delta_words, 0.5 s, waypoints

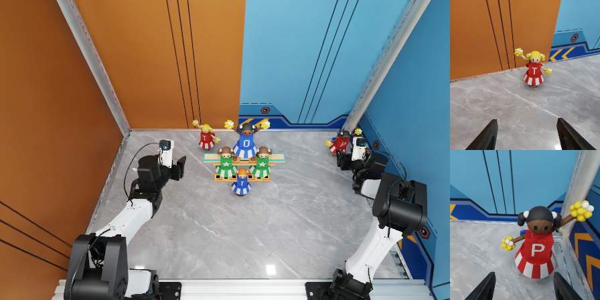R 526 772 642, -5 25 97, 100 0 5, 63. L -184 685 541, 27 29 92, 96 0 -28, 63. Camera 883, 0 77 64, 100 0 0

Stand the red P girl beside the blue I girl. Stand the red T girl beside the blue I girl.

R right 16 down 14 away 8 cw 3 open 1 L right 10 down 40 away 50 tipaway 3 tipleft 1 open 1
